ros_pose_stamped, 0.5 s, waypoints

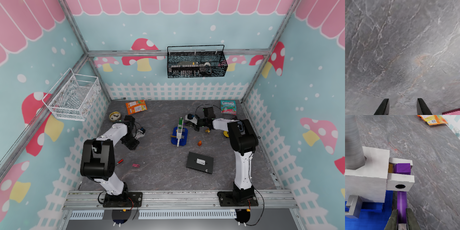R 457 -60 52, 24 84 -48, 96 -16 21, 11. L 286 297 42, 2 3 -100, -64 -77 -3, 33. Camera -125 46 876, 63 -1 -78, -1 -100 0
right_pose: {position: {x: 0.4572, y: -0.0597, z: 0.0520}, orientation: {x: -0.620, y: -0.596, z: -0.442, w: 0.254}}
right_gripper: {position: 0.0113}
left_pose: {position: {x: 0.2863, y: 0.2971, z: 0.0421}, orientation: {x: -0.941, y: 0.338, z: -0.005, w: 0.015}}
left_gripper: {position: 0.0328}

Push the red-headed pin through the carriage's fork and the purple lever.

right_gripper: {position: 0.0000}
left_pose: {position: {x: 0.2370, y: 0.3391, z: 0.0458}, orientation: {x: -0.911, y: 0.402, z: 0.079, w: 0.046}}
left_gripper: {position: 0.0333}
